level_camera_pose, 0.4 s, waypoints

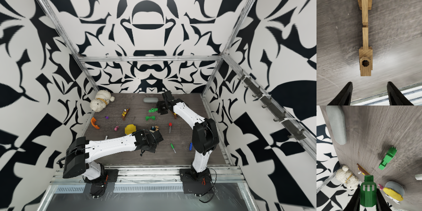R -5 644 479, -52 77 37, 22 54 -81, 22. L -50 707 213, 9 97 22, 96 -3 -29, 52. Camera 801, 0 78 63, 100 -1 0
R499661370448577537522554419022 L487677303509597522596497471052

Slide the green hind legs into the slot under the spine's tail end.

R499661370448577537522554418000 L486677304507597524596500472052
